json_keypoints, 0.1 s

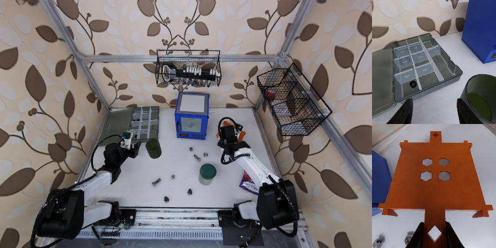R 350 -277 133, 62 -18 -76, -49 -85 -20, 26. L 355 246 135, 90 -25 -35, -29 -95 -7, 56. Camera -127 -61 895, 63 2 -78, 1 -100 -2
{"right": {"points": [275.3, -255.3, 224.8, 360.9, -257.7, 137.7, 338.3, -296.6, 128.6]}, "left": {"points": [247.2, 276.7, 176.6, 344.2, 210.0, 132.0, 366.6, 282.4, 137.2]}}

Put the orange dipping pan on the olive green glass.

{"right": {"points": [253.4, -264.5, 269.6, 330.4, -260.1, 177.1, 321.0, -276.6, 170.7]}, "left": {"points": [246.5, 268.9, 189.8, 336.4, 188.6, 154.1, 369.0, 255.3, 165.0]}}
